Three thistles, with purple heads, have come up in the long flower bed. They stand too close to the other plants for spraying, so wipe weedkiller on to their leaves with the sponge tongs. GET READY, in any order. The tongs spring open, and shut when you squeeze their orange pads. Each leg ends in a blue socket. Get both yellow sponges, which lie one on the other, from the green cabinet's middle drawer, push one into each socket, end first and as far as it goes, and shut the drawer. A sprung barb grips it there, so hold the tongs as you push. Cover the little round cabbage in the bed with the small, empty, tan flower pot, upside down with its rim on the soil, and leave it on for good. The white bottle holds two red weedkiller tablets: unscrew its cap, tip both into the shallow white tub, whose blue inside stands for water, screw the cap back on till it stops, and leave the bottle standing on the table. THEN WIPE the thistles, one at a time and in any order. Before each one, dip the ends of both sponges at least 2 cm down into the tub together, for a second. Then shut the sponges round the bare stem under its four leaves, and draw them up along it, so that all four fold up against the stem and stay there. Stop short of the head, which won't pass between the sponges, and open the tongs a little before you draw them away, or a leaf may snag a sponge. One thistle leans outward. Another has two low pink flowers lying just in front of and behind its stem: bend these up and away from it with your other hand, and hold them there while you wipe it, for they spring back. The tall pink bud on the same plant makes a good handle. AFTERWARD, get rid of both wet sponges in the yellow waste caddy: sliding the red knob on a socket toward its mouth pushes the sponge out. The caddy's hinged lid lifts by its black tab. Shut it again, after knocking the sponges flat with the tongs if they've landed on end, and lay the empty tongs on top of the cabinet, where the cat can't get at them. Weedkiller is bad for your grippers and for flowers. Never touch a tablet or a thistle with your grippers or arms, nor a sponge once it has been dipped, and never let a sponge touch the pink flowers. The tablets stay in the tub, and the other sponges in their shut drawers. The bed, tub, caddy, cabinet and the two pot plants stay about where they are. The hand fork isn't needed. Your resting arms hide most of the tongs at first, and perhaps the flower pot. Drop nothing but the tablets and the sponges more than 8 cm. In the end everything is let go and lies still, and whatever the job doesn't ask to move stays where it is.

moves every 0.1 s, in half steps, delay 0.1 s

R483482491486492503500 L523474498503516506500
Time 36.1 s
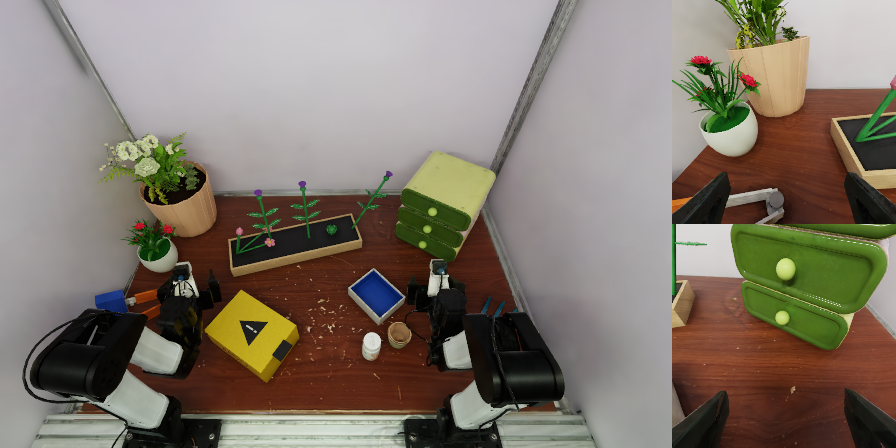C550 R558699371507535593600493496089 L399690370474516595596512524089

R465464484472484505500 L545446495504530513500
R450444468460480508500 L564424489508542517500
R437452452450476509500 L573420483509548521500
R434500422432476507500 L575444478505550523500
